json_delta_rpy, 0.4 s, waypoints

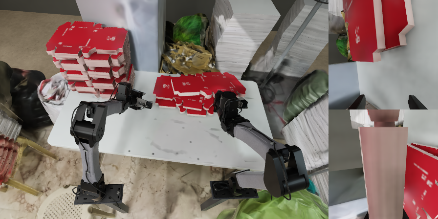R 407 -273 204, 93 -14 -34, -34 0 -94, 20. L 504 123 61, 61 -52 -60, -59 21 -78, 56. Camera -155 31 907, 56 -3 -83, -3 -100 1

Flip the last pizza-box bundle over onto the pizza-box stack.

{"right": {"position": {"x": 4.8, "y": 1.0, "z": 20.1}, "rotation": {"roll": 1.2, "pitch": -4.6, "yaw": 0.0}, "grip": 0.00}, "left": {"position": {"x": 25.5, "y": -25.6, "z": -0.9}, "rotation": {"roll": 4.7, "pitch": -11.0, "yaw": -16.1}, "grip": 0.55}}
